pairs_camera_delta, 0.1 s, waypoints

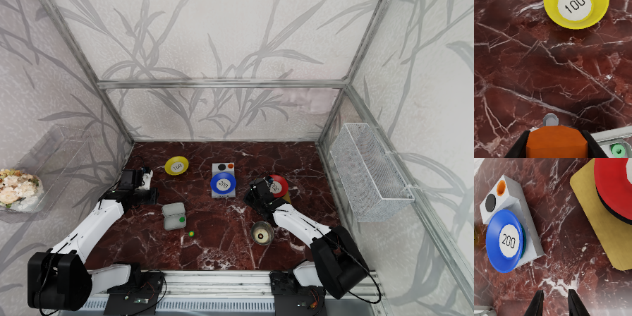R 58 177 897, -27 2 96, 79 58 21, 25. L -370 161 876, 1 13 99, 100 1 -1, 45. Camera 905, -1 -63 -78

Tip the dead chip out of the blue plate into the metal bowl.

R: position x=-51 y=-17 z=+16 rotation rx=-3.8 ry=-7.1 rz=+20.6 grip=-1 | L: position x=-8 y=+14 z=-8 rotation rx=-2.2 ry=+0.5 rz=-0.1 grip=-45
